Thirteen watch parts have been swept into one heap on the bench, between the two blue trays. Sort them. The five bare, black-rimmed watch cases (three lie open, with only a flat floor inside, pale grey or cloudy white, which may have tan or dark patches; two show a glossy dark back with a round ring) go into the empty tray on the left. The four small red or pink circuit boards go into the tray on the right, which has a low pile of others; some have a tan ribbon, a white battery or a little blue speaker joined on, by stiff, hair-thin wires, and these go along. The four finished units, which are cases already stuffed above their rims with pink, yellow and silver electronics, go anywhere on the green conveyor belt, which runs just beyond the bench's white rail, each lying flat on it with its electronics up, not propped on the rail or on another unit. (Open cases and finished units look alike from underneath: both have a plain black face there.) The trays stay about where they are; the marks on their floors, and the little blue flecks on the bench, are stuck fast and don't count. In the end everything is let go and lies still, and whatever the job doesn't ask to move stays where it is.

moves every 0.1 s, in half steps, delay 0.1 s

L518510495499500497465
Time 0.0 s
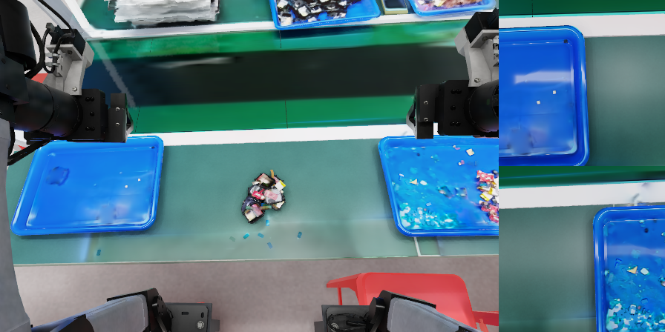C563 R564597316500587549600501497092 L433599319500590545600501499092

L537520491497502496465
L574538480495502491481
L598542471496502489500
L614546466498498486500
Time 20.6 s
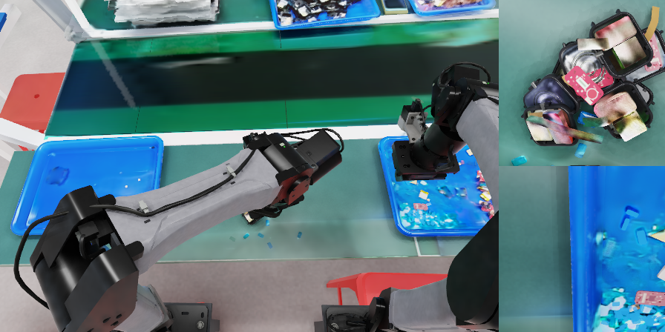C563 R571649316501600505600499500030 L497650306487596526594503535044

L499490497
L500496500
hold
L504500502
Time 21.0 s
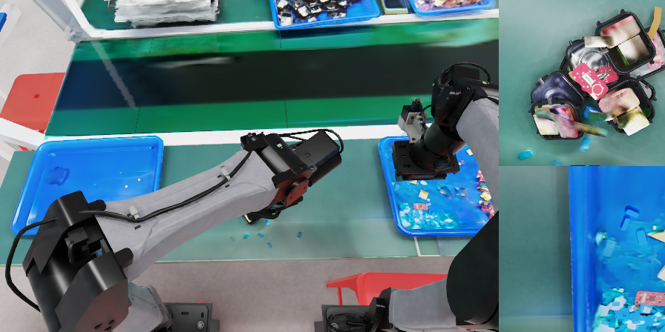C563 R571649316501600505600499500030 L496648305487596527593503536044

L504500502
L504500502
L504500502
L504500502
L504500502
L504500502
L504498502
L480502506499502497500
L456504508497500496500
L410510512491502496500
L374514518487502494500
R479502503498508499532 L355520520483504490500
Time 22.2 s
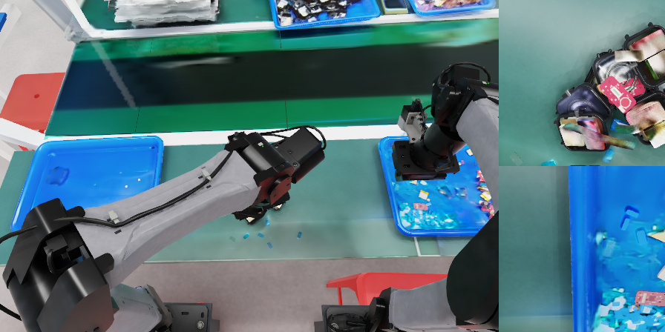C563 R571649316501600505600499500030 L487648306486596525593504538044

R456504508496514498532 L357524516480510486500
R415506515493528497517 L362526516481514484500
R391508519489540495500 L366528516479518483500
R372514518484552492500 L368528517482522482500
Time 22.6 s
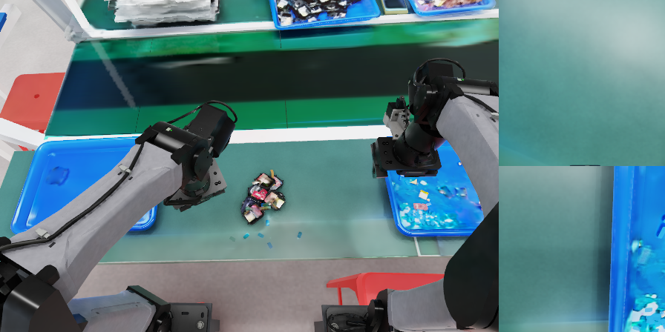C563 R560649319501600506600500498061 L459650310486598516590506544044

R368522512478564490500 L369528519483524481500
R370526502474570485500 L369530519483524481500
R374524500473574483500 L370534522483526481500
R377524499475574479500 L392544531487526481500
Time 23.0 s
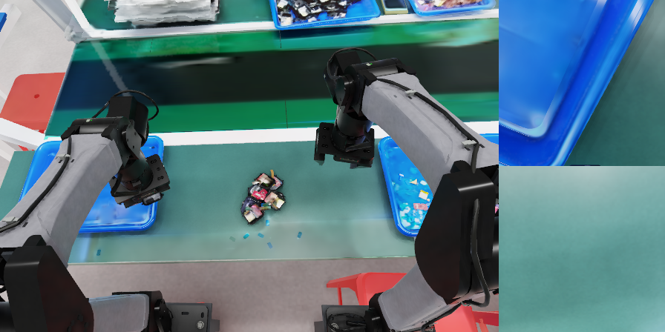C563 R537650325501600502598500482061 L435653311489599506589507545044

R379524498474574476500 L411556533493524481500
R395524492474568475500 L451572528499522484500
R413522487474562475500 L476580526504516487500
R447520477476552475500 L497568525508512488500
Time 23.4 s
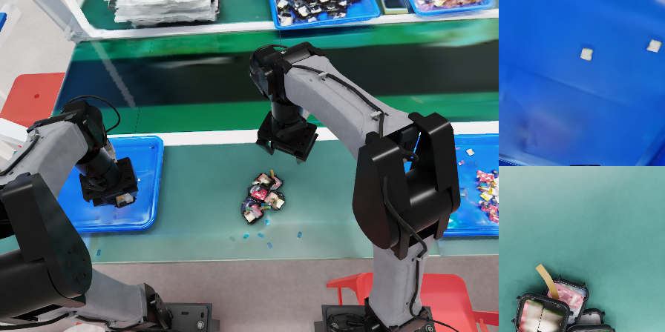C563 R511651330504600496590495456061 L417661312494600496592507540044

R471518473475542477500 L506562516508508488500
R500518467476530480500 L506544512506504487500
R516518466479520483500 L506530510506502487500
R524520463479514483500 L507524508503502488500
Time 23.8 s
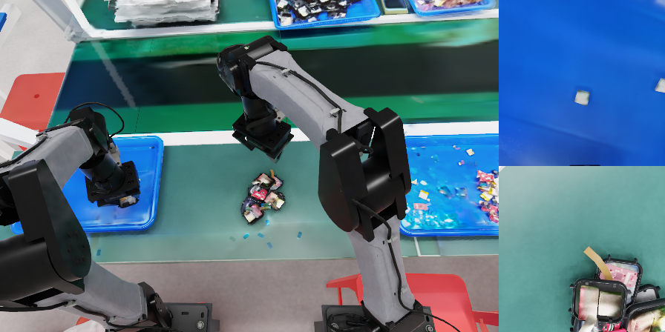C563 R499652332506600493580491440061 L416668315494600498593506535044

R524520467480508486500 L510522502503502488500
R524520469482506487500 L511522501502500487500
R521520470482504487500 L511522501502500487500
R519518474484504488500 L510520498501500489500
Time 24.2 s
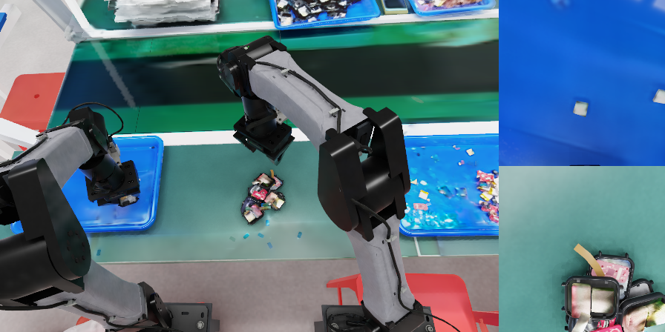C563 R500652331508599491577488437061 L416668316494600500594506535044

R517516479487502490500 L509512500500500491500
R510508487492502494500 L506506501
R507502495
R504500497
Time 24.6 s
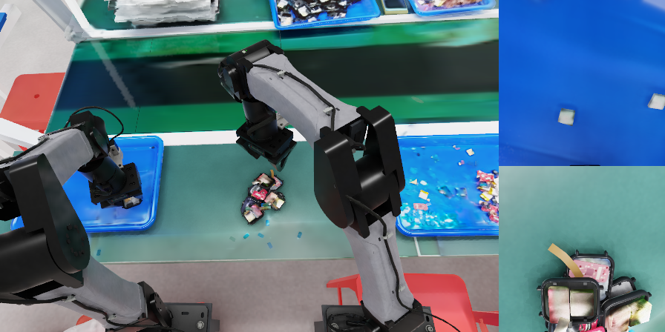C563 R502654328512598484575480437061 L417671315499600500594501535044

hold
hold
hold
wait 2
R494520499502498501500 L498498499499500502514
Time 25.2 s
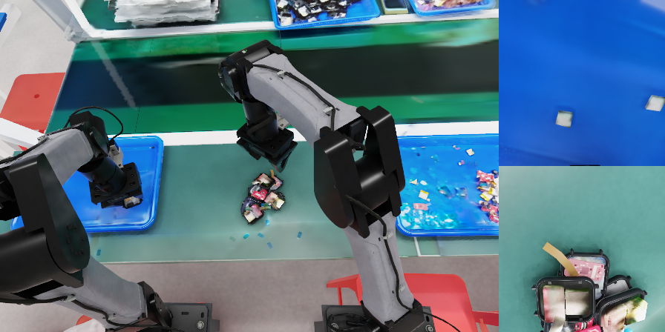C563 R502654327512598483575479437061 L417671316500600500594500535044

R488538497 L498498499499500502514
R485558495505498503500 L498480499499502502510
R474566503511498505500 L498460499501504503500
R472560511514498509500 L504424502503522504500
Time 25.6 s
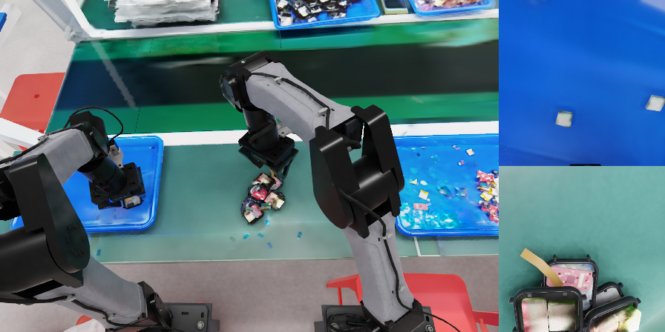C563 R504658324515597479574475438061 L417671316500600500594500535057

R474548521517500510500 L507390503507540503500
R478538523515500510500 L523376507511552505500
R482530520515500510500 L538380505508556506500
R482522520514500509500 L546412496503548504500
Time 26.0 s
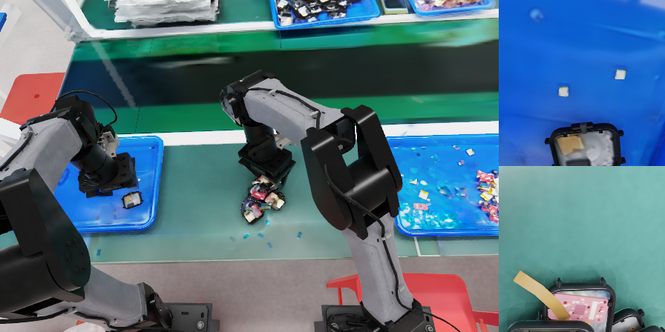C563 R503667323515597480575476438061 L417658318498600504598501520057

R486520515512500508500 L547436494498540504500
R486512515510500507500 L530458488499524502500
R487510514510500507500 L518466491501514503500
R486506515508500506500 L509470495503508504500
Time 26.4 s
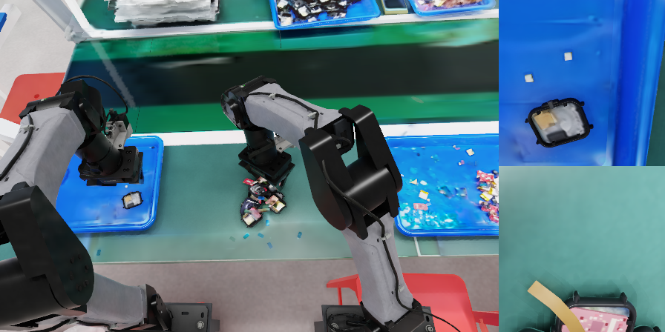C563 R503670323514597481575477438061 L423652318499600504600501503057

R487504514508498506500 L507472499504506502500
R487502514508498506500 L506472501505506503500
R487502514508498506500 L506472501505504503500
R487502514508498506500 L506476501505504503500
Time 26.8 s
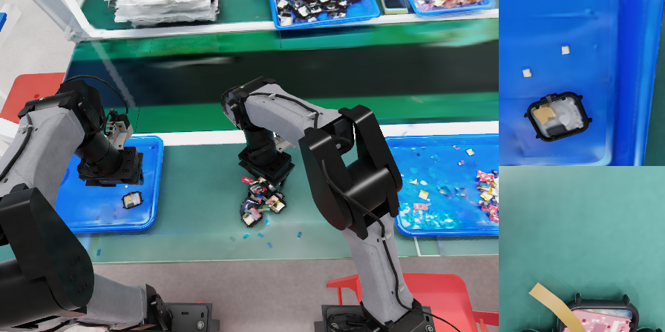C563 R502670323514597482575478437061 L423651318499600503600501501057

R489502510506500505500 L504484500
R492500507505498503495 L501494498
R494498504504498502495
R495496502504500502490
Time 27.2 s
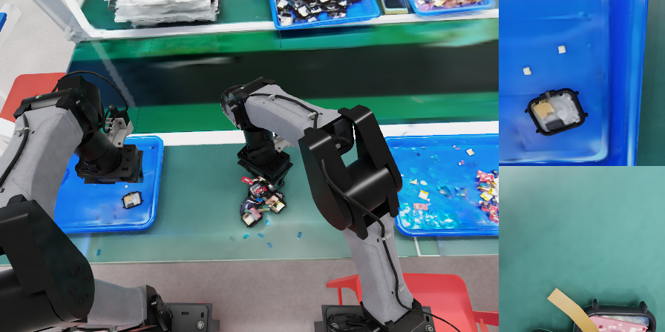C563 R501671325512598484575481437058 L424648318498600506600502500057

R498496499502500501490
R500496500502500501490
R500494500502500501490
R500494500502500501490
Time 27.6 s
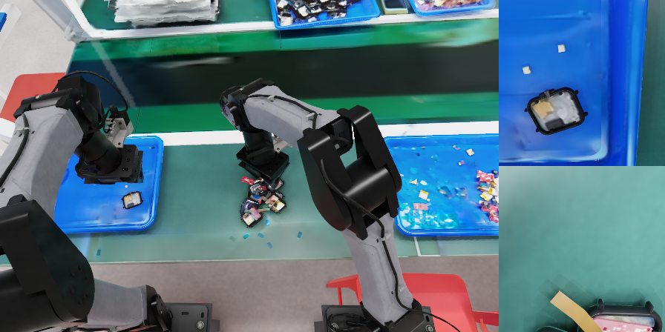C563 R501672325512598485575481437047 L424648318498600505600502500057

R499494502502500501490
R498494504502500501490
R498496504502500501490
R499496502502500501490
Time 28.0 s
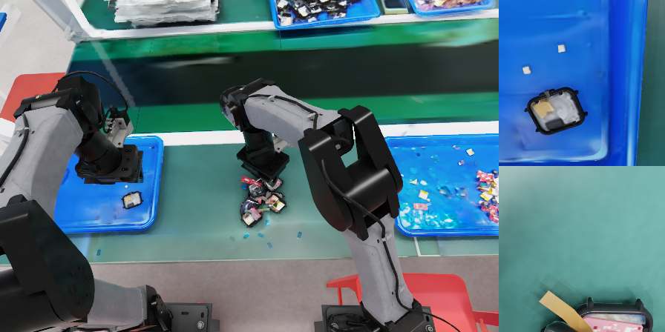C563 R501671325512598485575481437032 L424648318498600505600502500057

R499498502502500501490
R499498502500500500495
R499498502500500500495
R498484504500500500495
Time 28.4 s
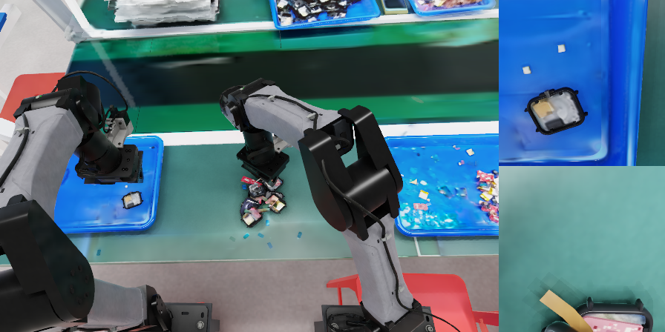C563 R501671325512598485575481437031 L424648318498600505600502500057

R498472504502500501505
R497442501503494504500
R499412497505488507500
R502374477515470514500
R508350455523452522500
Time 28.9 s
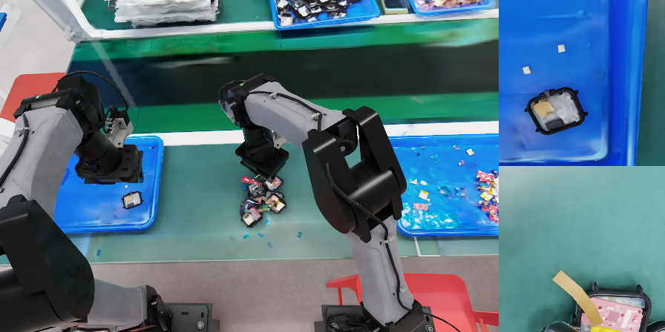C563 R500666326509599489577486438031 L424648318498600505600502500057

R517352433525440521500
R518372429526436519500
R516414443521446512500
R511446459514454507500
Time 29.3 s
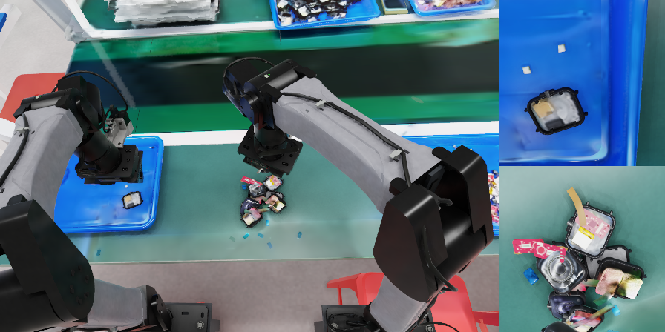C563 R501644319498600506589504455031 L424648318498600505600502500057

R503476479506470501500
R500494491503480499500
R500502496498488499500
R502502496498492499500
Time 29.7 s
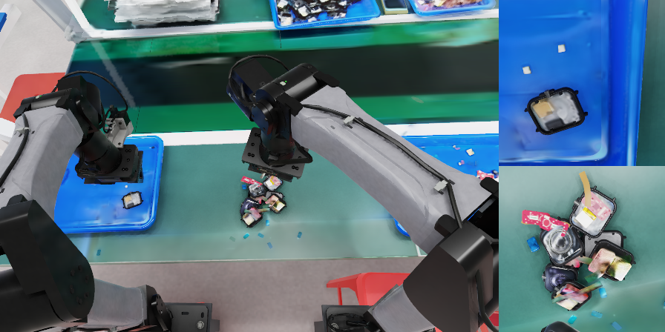C563 R502637314493599511595510471031 L424648318498600505600502500057

hold
hold
R508508520500494500500
R517516539503492499500
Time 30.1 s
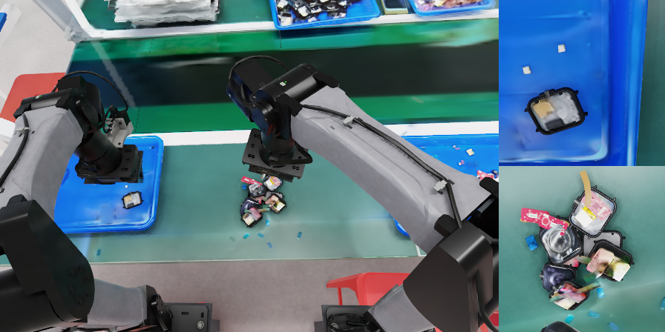C563 R502637314493599511596509474031 L424648318498600505600502500057

R529530578505486498500
R541548613509482495500
R545562643512476494500
R542560662517472497500
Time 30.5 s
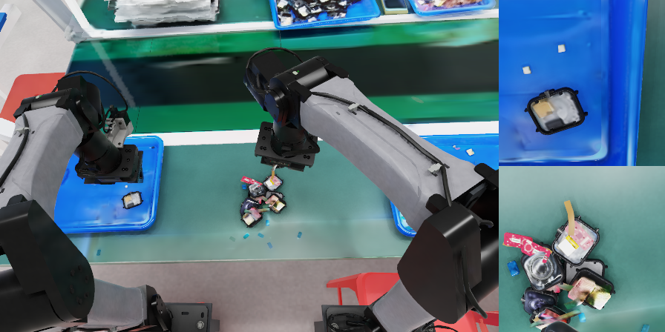C563 R508641322495599510598507479031 L424648318498600505600502500057

R542552673521468499500 L525502494500510500500
R543548675523468498500 L550504488503522499500
R543552674523466498500 L597510473505542498500
R544556672522466495500 L627512456508558497500
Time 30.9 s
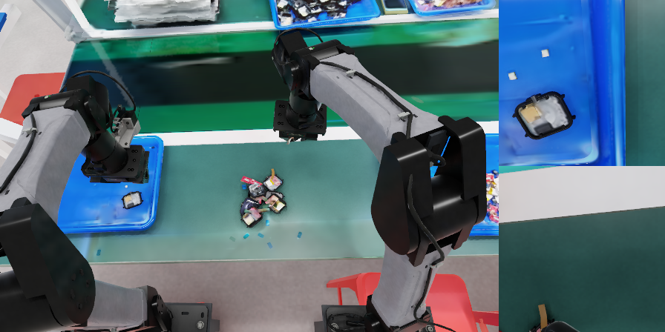C563 R517650345496599515600505492031 L429648317498600506600502493057

R548556669520468494500 L649512452511568496500
R551556668520468494500 L657512453513572495500
R546562646519472493500 L660516457515572496500
R542568626516474494500 L660520457515570496500
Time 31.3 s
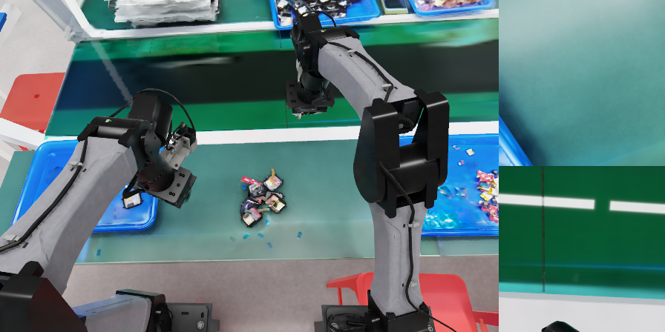C563 R524659369496598522600502507031 L454650309502599511589503454057

R528576589511482496500 L644522462515562496500
R516580568509488500500 L628522468516554499500
R508568544508494502500 L595518481514536498500
R504556537508496502500 L569518491513524502500
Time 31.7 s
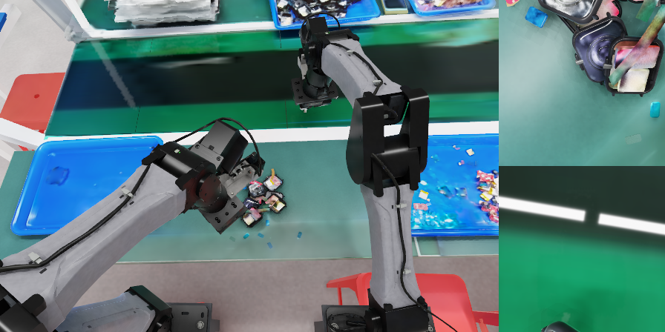C563 R528668379497597523599499515031 L478652302509599515566505425057

R505540531507500503500 L531518499505508503500
R505538522 L509518504
R506540516 L498516504
R507540514 L496514503501494503500
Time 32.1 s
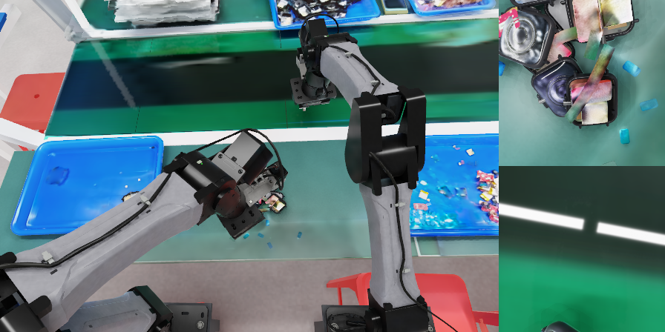C563 R528670382497596527598499517031 L487652300512597519556509418057

R507540512 L496514503501494503500
R507540512 L496514500
R506536510 L496514498
R505520507 L498510499
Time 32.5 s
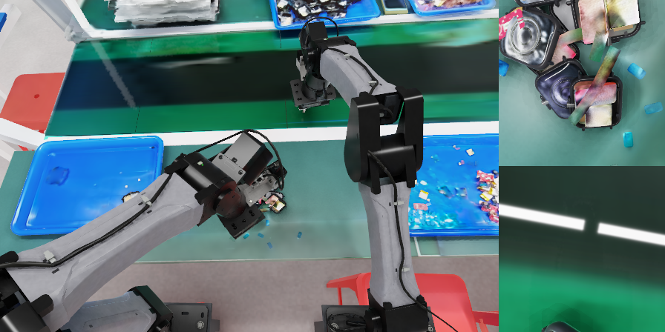C563 R528673383496596526599499517031 L486653300511597520557510419057

R502504505 L500506500
R500498504
hold
hold
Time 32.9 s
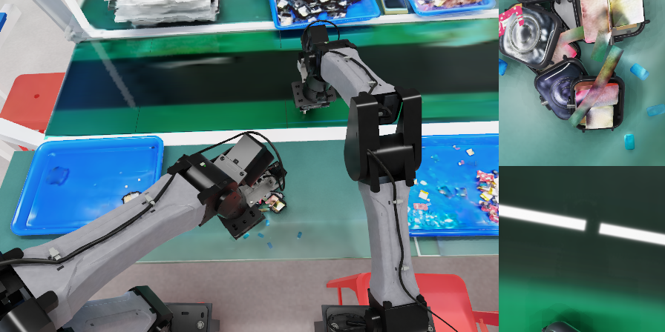C563 R529675383496596527599500516031 L486654301511597520558510419057

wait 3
R500502500
R500502500500500500540
R500502500500500500540
R500502500500500500534
